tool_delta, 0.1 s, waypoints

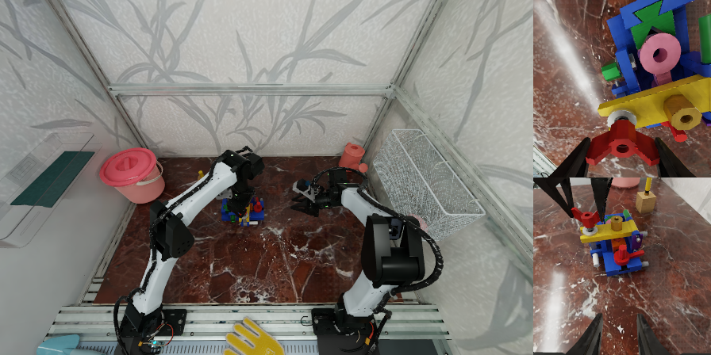R 107 665 417, -84 51 19, 22 0 98, 32. L -89 670 394, 0 100 -4, 33 4 94, 53. Camera 797, 0 77 64, 100 0 0

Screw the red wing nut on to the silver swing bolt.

R501500500500500501499 L500500509499502501490
